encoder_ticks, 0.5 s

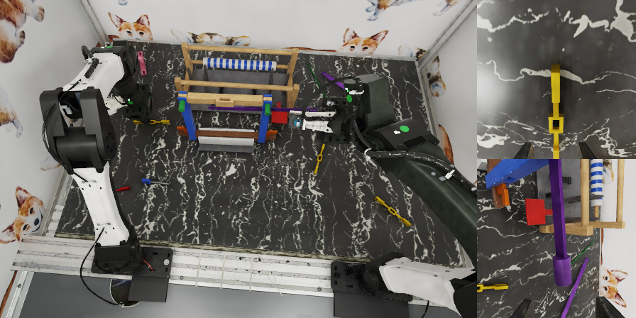R joints 30 79 66 -32 1 -72, 357 -136 214, 65 29 -70, 73 1 68, 45. L joints 7 126 100 -64 6 -87, 419 349 43, 0 -9 -100, 100 10 -1, 34. Camera -33 35 801, 40 3 -92, 8 -100 1
2384,2946,2798,1690,2062,1226,45,2122,3483,3186,1316,2120,1057,34

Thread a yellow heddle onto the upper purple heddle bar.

2384,2946,2798,1690,2062,1226,46,2118,3498,3152,1373,2122,1055,35
